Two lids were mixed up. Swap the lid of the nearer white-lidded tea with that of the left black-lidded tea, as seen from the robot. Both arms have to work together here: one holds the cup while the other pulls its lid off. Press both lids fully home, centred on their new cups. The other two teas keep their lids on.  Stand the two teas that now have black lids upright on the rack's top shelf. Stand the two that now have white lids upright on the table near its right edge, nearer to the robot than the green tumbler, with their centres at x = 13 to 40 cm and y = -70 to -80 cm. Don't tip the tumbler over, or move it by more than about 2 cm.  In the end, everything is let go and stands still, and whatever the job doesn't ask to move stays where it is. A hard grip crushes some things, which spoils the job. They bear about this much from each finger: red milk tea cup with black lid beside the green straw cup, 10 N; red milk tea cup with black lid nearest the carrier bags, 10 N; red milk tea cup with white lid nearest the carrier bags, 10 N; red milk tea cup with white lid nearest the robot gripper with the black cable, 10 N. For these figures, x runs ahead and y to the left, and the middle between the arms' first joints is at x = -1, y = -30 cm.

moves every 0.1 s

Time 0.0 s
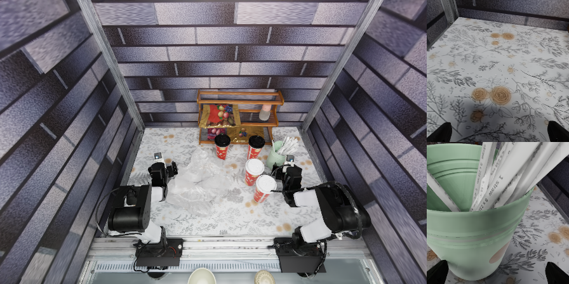C550 R597705379523535591597490479095 L430708382484545588598495520095

L507488503501505500500
L514477505502510501500
L526454510505519501500
L536433517508527502500
L546428521509535502500
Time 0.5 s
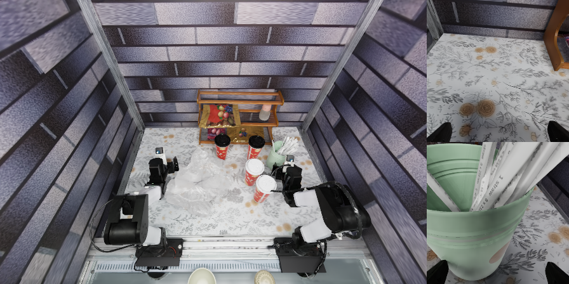C550 R597705379523535591597490479095 L437695386499539592600494504095

L553435519507540502500
L555464514504542502500
L554485511503542501500
L555503511504543500500
L557509513505544499500
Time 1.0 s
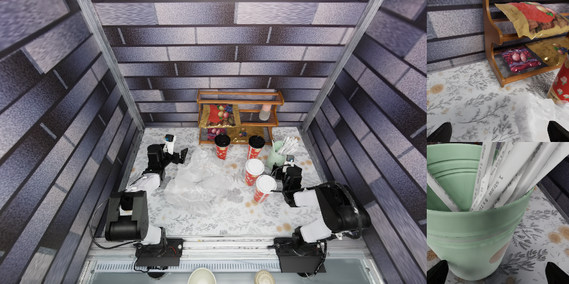C550 R597705379523535591597490479095 L456684393543533584590494457095

L558503515510545497500
L559492516514546495500
L560487515516547494500
L561488513515548493500
L559491509514547492500
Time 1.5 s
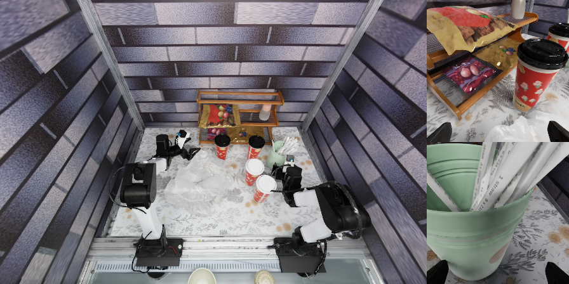C550 R597705379523535591597490479095 L476687403581523553556495417095

L555496506511545492500
L547500501507540492500
L540502498504535493500
L529503494501528494500
L521504493499522495500
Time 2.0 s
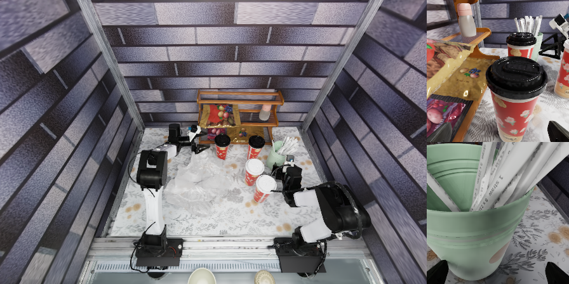C550 R597705379523535591597490479095 L492687408598512517517502401095

L512504492498514497500
L506504492498509498500
L503504493497506498500
L502503495498505498500
L502503496498504499500
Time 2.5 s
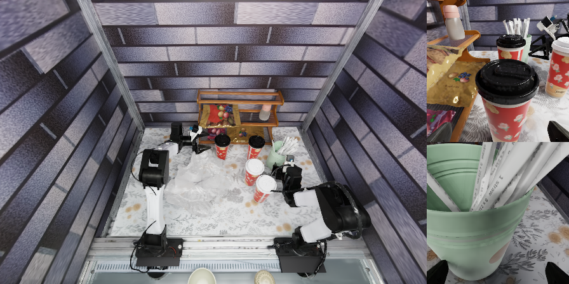C550 R597705379523535591597490479095 L494687407599511509509501400095

L502503497498503499500
L501503498499503499500
L501502498
L501501499
hold
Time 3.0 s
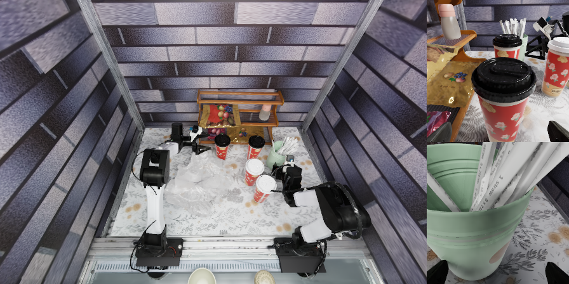C550 R597705379523535591597490479095 L494688406599510506506500400095

hold
hold
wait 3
R500489494499496501495 L510505500500499499500
R499479487497492501495 L520509499500499497500
R497460475495486502495 L530515498500499496500
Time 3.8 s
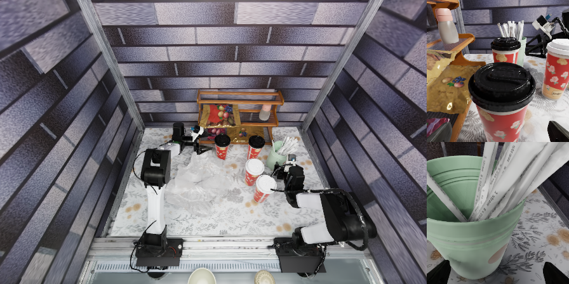C550 R598699377520534592598491482091 L498688405600508504504502400095

R494452466491480502495 L535521499498498495500
R485454459484474501500 L532516503499497496500
R476457457479469500500 L527509505500495497500
R459470457475467500500 L521501506501495498500
R448480456473466500500 L517498508501494498500
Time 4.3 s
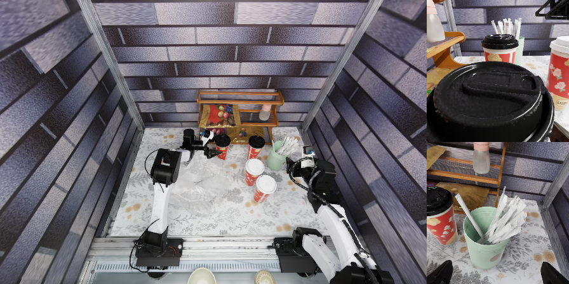C550 R595669366496536593599490508087 L511694404600504502502500400095

R433492466473467501500 L509499508500495499500
R424495475476469500500 L504499509500495499500
R420501493481472500500 L500499508500495500500
R424506509484477499500 L499499508500495500500
R433509525488482498500 L498499507500495500500
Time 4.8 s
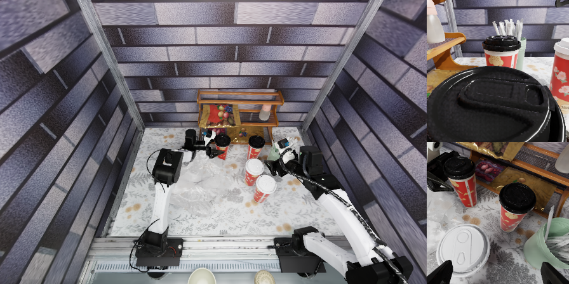C550 R563666364460557572586496551087 L513694404600504503503500400095

R437505535493486498500 L498499507500496500500
R441500543497487499500 L499499505500497500495
R441494549501487501500 L499499503500498499495
R441493554502487501500 L500499502500499499495
R439495553502485501500 L500500501501499500495
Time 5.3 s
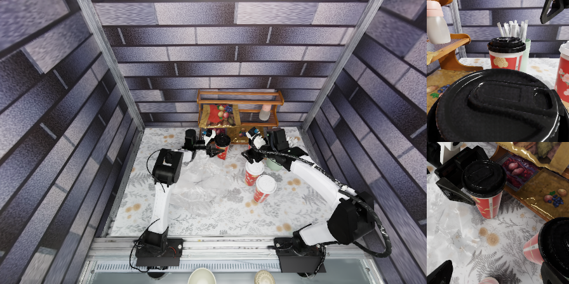C550 R539672382451565558576499565087 L513693405600503506506500400088

R439497549501484501500 L500502500500500500495
R442498545501483501500 L500503499500500500495
R451500536500485501500 L499502499499500500495
R458502528499486500500 L500502499500500500495
R469504517497489500500 L500502499499500500495
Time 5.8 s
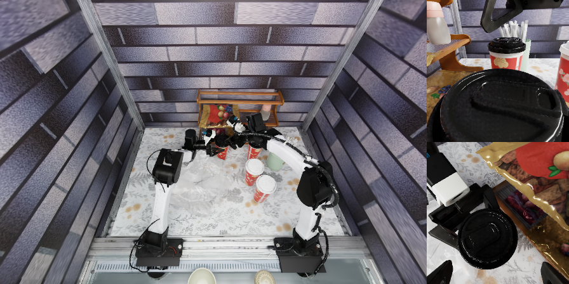C550 R520673402442564551565498576087 L513693406600503506506501400080

R475504510497490499500 L500502499499500500495
R485504501497493499500 L499502499499500500495
R490503496497495499500 L499502499499500500495
R494502493497496500500 L500502499499500500508
R494501494498496500500 L500502499
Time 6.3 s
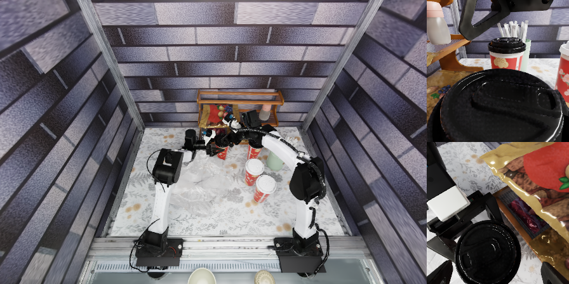C550 R516674405440565547561499579087 L513693406600503506506500400079

R494500496498497500500 L500502499
R494500496498497500500 L500502499
R495500497 L500502499
R497503497 L500502499
R499504498 L500502500
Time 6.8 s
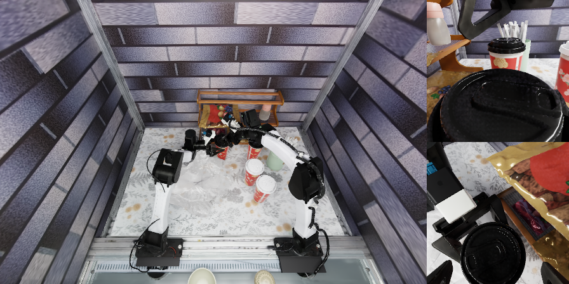C550 R515674404439565545559500581087 L513693405600503506506501400079

R499502499 L500502500
R500501500 L500502500
L500502500
L500502500
L500502500
hold
R493506504501500500495
R487512506501500500495
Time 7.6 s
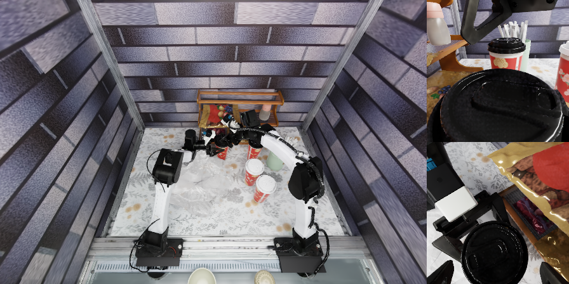C550 R514675404439566544558500581083 L513693405600503506506501400079

R486516507501500500495
R488516507
R494511508502502501500
R498509507503503501500
R501512506502503501500
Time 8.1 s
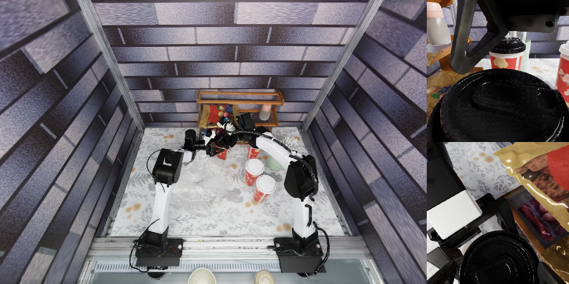C550 R510680405437565543557500582080 L513693405600503506506501400079

R502518504500503500500
R503513503500503500500
R502509503
R503507503
R503507502
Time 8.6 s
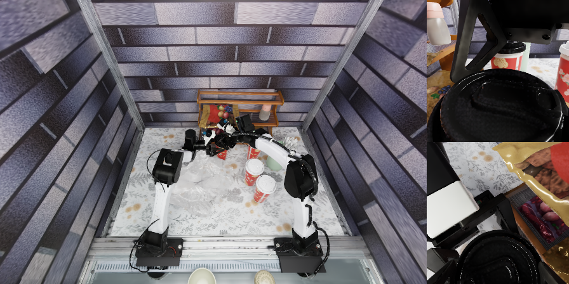C550 R510682405437564544557500582080 L513693405600503506506501400079

R503507502499503499500
R503508501499503499500
R503507501499503499495
R503505501499502499495
R502502501500501499495
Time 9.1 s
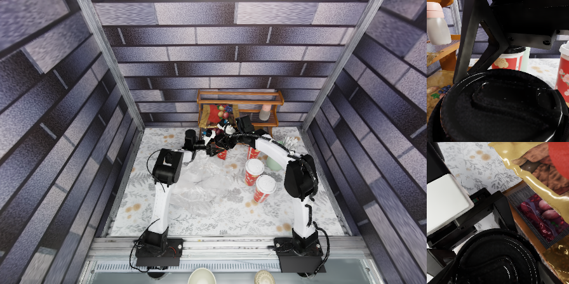C550 R510684406438565545558500581075 L513693405600503506506501400079

R502502500499501499495
R501502499499500499495
R501502499499500499495
R501502499499500499495
R501502499499500499495
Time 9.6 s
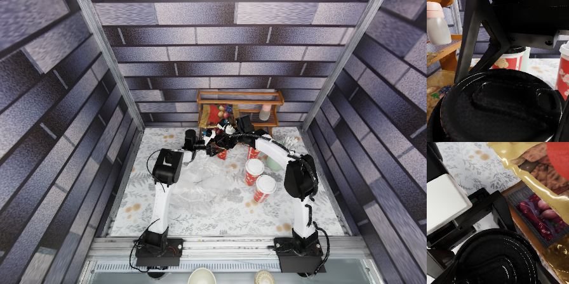C550 R510684406438565545559500581071 L513693406600503506506500400079

R501502499499500499495
R500492498499500499509
R501482498
R501476498
R500471499
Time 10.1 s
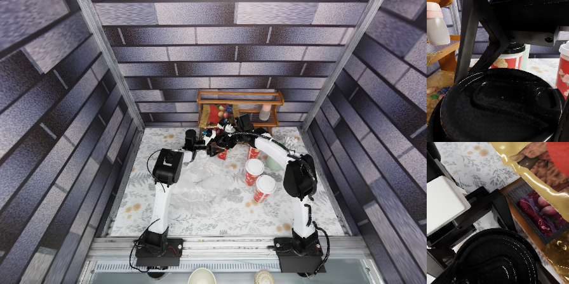C550 R511683405441568544560500580071 L514693405600503505505501400079

R499472499502499502500
R498472500504498503500 L498501501
R497473501505498504500 L497501501
R497472501505498504500 L497501501
R497472501505498504500 L497501501
R497472501505498504500 L498501501
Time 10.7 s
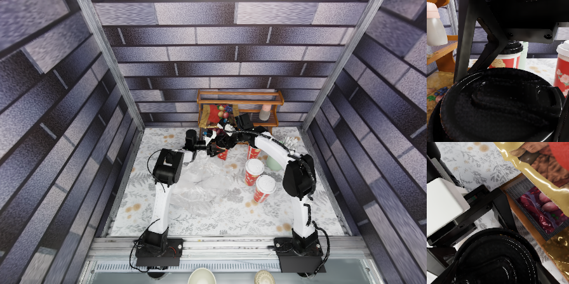C550 R511683405442570542560502580071 L514693404600503504504501400079

R497473502505499504500 L497501502
R496474503506499505500 L497501503
R496474504506499505500 L497501504
R496475504506499505500 L497501504
R496477504506499505500 L497501504
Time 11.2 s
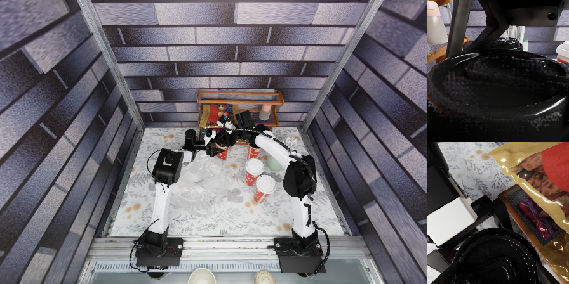C550 R510676406439566544559500581071 L514693405600503504504499400080

R499493500502499502500
R502513498497500498500
R501523499495500497500
R502523499495501497500
R502523499495501497500
R502522499495501497500
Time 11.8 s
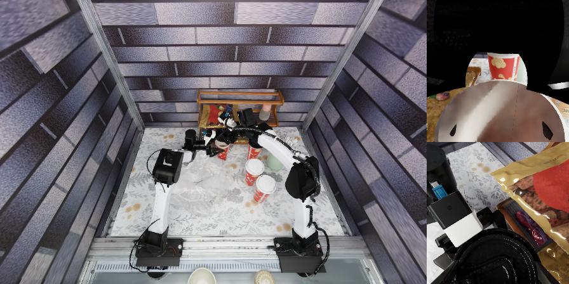C550 R510672406437563546558499581071 L513693405600503504504499400080

R501518500496500497500
R501515500497500498500
R501511500
R501506499
hold
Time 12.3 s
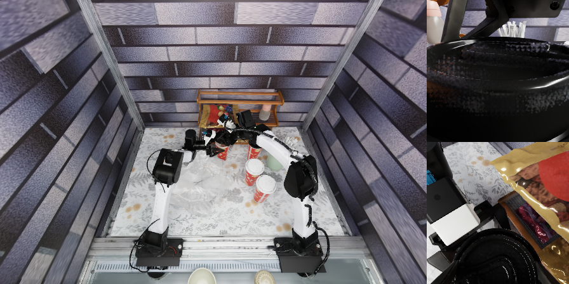C550 R510676406438565544558500581071 L513693405600503504504499400080

hold
hold
R509492494 L501501501502500501516
R516483488 L501501501501500501516
R532473474501501500500 L501497499503501500509
R546456463503502501500 L504487496506503498500
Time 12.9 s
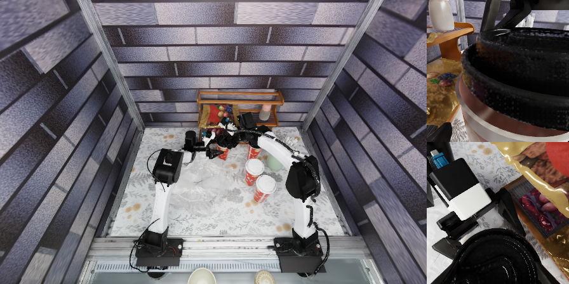C550 R515679401441569541559503581071 L512699406599506509509493401094

R558446453506504503500 L505482495508504498500
R561445449509505505500 L505482495507504498500
R562459446508505504500 L491481495506504498500
R561469448508505504500 L477479494506504498500
R561476452508505503500 L462478489505502499500
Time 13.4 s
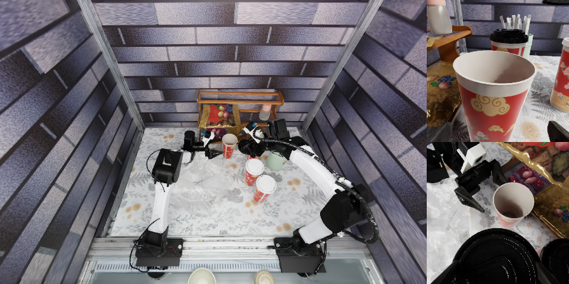C550 R542666380444566550567501574071 L510698405600505507507496400094

R562481452507505503500 L449477485504499499500
R563487453507504502500 L455477467504495499500
R563493452506504502500 L468480451505492500500
R561509456505503501500 L492484433506490500500
R559521459504502501500 L509484430507488501500
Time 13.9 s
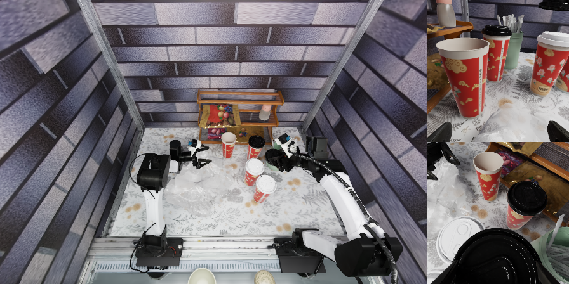C550 R571666364451561562577497564071 L494697387598507517517492402094

R553538467504501501500 L529482434508487501500
R547547473504501501500 L543480440508487500500
R537554480506500501500 L551479447508487500500
R531554487509499499500 L553481452506486499500
R525552495512499498500 L553482457504485499500
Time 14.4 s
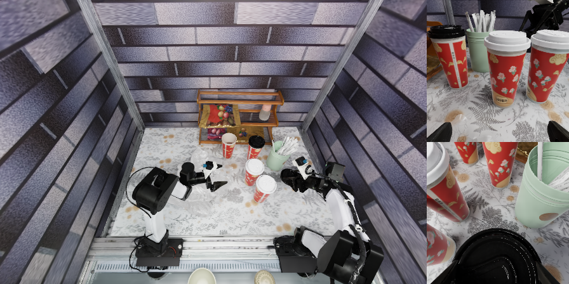C550 R592692353456563564584503555071 L515695356597510523523498403094

R522551500513499497500 L553483459503484498500
R518543504512500496500 L550484462501483498500
R517534507512500495500 L547485466501482498500
R513520509512499495500 L538486475500482498500
R510513507510499495500 L531488482499483498500
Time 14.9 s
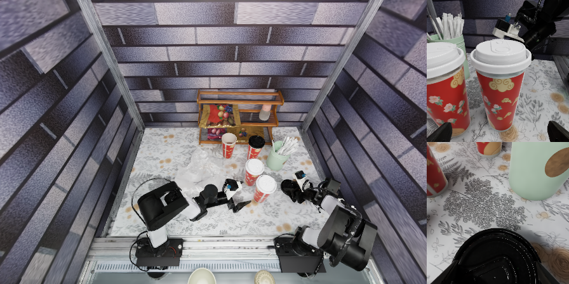C550 R598714350459562567586501552071 L538694333595511529529501404094

R506510504506499496500 L523488493499485498500
R503510500503500497500 L518486500499487497500
R502513497500500498500 L509490505499490498500
R501516494498501498500 L503494507498492498500
R502516494497501498500 L501496507498494498500
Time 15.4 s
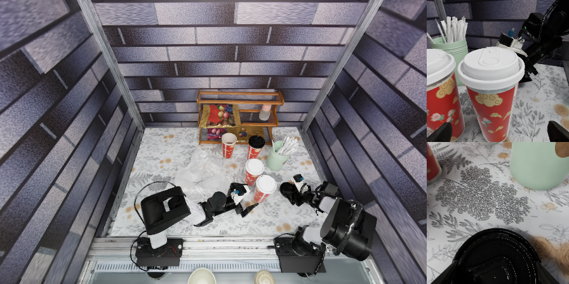C550 R598720349459563566586501552071 L543692331592510539539501408094

R503516494497502497500 L502495505498496498500
R504510497498502497500 L502495502499498498500
R504505499500501497500 L503495502
R504500501 L503495501
R503500500 L502495501
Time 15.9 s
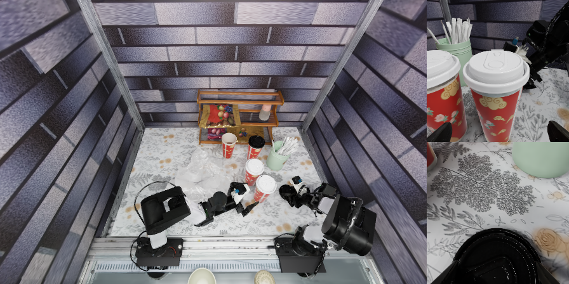C550 R599723348460565565586501551071 L544691332591509541541500409094

R503499500 L501498500
R503500500
R502500500
hold
hold
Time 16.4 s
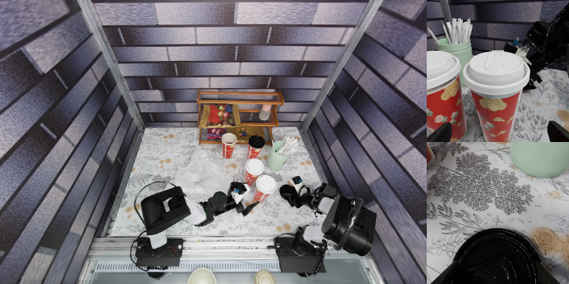C550 R599723348461565565586500551071 L544691332591509541541499409094

hold
R500499500500500500515 L509502506501500499500
R500499500500500500515 L518504511501500497500
R500499500500500500509 L527507517502500496500
L530508519502500495500
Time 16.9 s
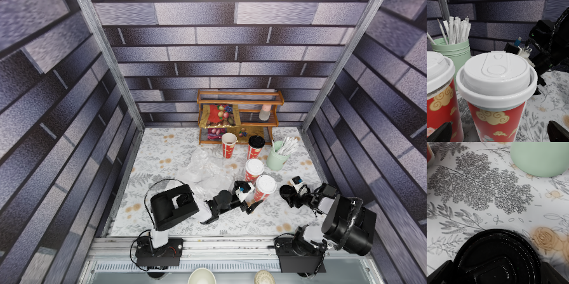C550 R599723348462565565586500551085 L550693335591509541541499409094

R500487499 L528503517502501495500
R501476498 L525498516502500495500
R500463497 L519496513502500495500
R500457497499498501500 L516498511502500497500
R487452487497490502500 L509501508
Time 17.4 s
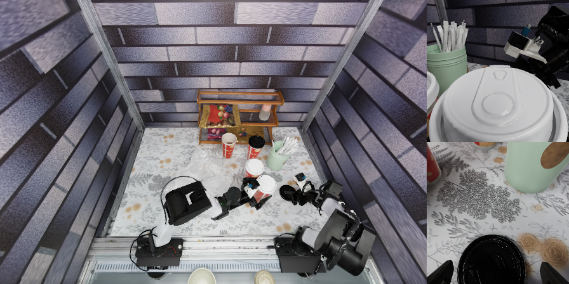C550 R601712348464564567586495551085 L560693340591504541541499409094

R475450476495483503500 L503502505
R461444466495475504500 L499504503
R452439459495470506500 L498506503
R445438459495467507500 L498506503
R440439461494466508500 L499506503
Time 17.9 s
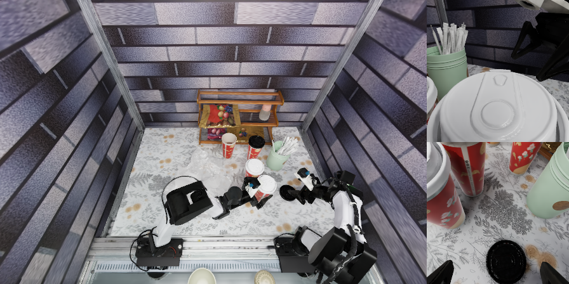C550 R591689340450567554567491573085 L561693340591503541541499409094

R435449471494467508500 L499505503500500500495
R435457481494470508500 L499502502500500500495
R440470493494476507500 L499499501500501499495
R448479504494482507500 L500497500500501499495
R461486509495490506500 L500497499500501499495
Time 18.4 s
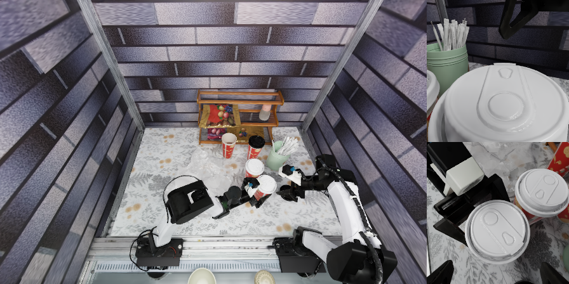C550 R568676336431567527533496594085 L560694341591504541541499409086

R472489513497495504500 L500498499500500499495
R485490511498499503500 L500498499500500499495
R492490509 L500499499500500500495
R497492507 L500500499500500500495
R497493504 L500500499500500500495
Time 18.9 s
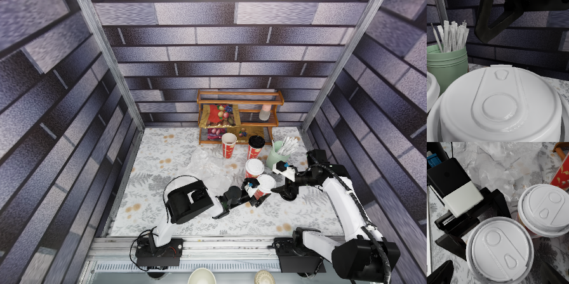C550 R563675338429566524531499595085 L561694341591503541541499409079

R497493503 L500500499500500500495
R497493503 L500500499500500500495
R497495502 L500500499500500500508
R498497501
hold
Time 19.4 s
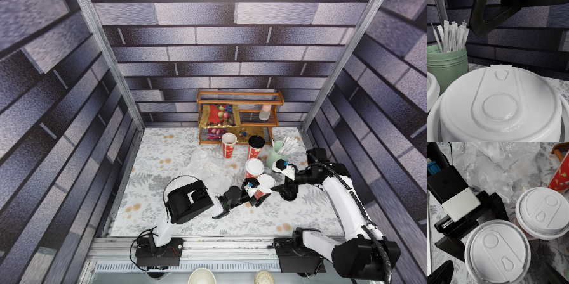C550 R563674339429566524531499595085 L561694341591503541541499409079

hold
hold
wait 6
R492506502500500501495
R486513504500500501495
R486518505
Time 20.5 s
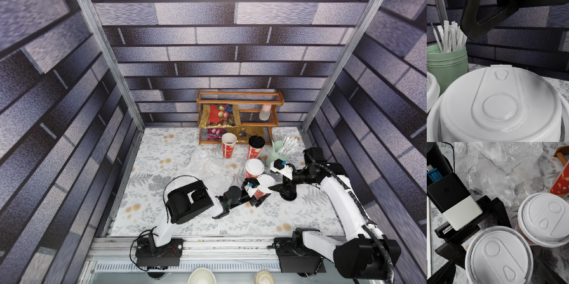C550 R560675339427565522529500596081 L561694341591503541541499409079

R491521506
R497518507502503499500
R499517506503502499500
R501518505502502498500
R502518504502502498500
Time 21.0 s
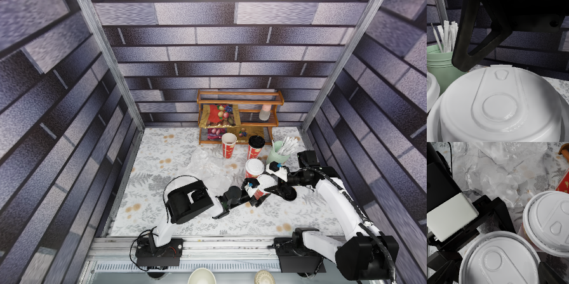C550 R557680340427564522529502596081 L561694341591503541541499409079

R502515503502502498500
R503512502502501498500
R503508502502501498500
R503507501501501498500
R503507501501501498495
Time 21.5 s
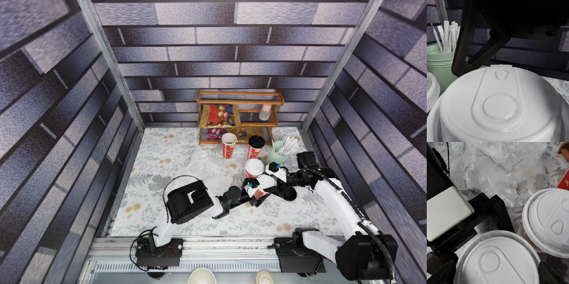C550 R557682341427564522530501595080 L560694341591503541541499409079

R503507500501501498495
R503506500501501498495
R502505500501501498495
R502503500500501498495
R502503500499501498495
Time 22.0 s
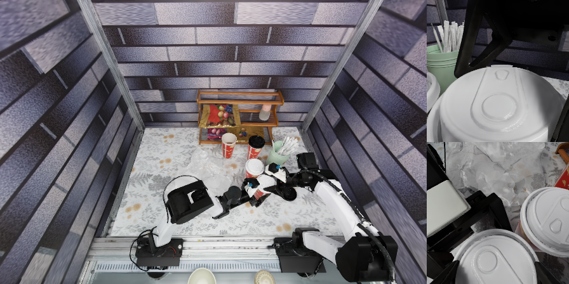C550 R558683341427564524530498595071 L560694341591503541541499409079

R501503499499501499495
R501502499499501499495
R501502499499501499495
R501502499498500499509
R501493499
